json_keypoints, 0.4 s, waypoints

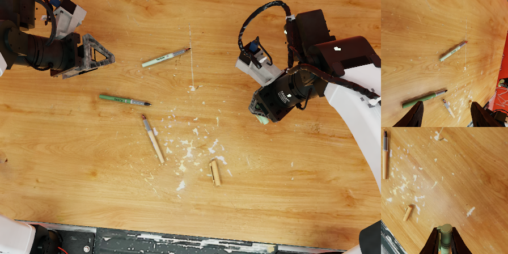R 334 -124 102, -10 40 -91, 69 -63 -35, 16. L 402 214 109, 21 -65 -73, 3 -74 67, 61. Camera 157 -4 754, 18 2 -98, 9 -100 0
{"right": {"points": [346.0, -172.1, 211.2, 321.9, -113.0, 108.0, 346.7, -135.7, 95.4]}, "left": {"points": [376.2, 291.4, 196.6, 402.9, 183.4, 135.9, 400.3, 244.0, 81.6]}}

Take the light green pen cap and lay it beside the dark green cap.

{"right": {"points": [373.4, -173.4, 196.8, 361.0, -69.9, 136.5, 366.9, -80.4, 120.6]}, "left": {"points": [350.5, 244.1, 192.5, 374.9, 119.7, 189.4, 376.0, 148.9, 112.7]}}
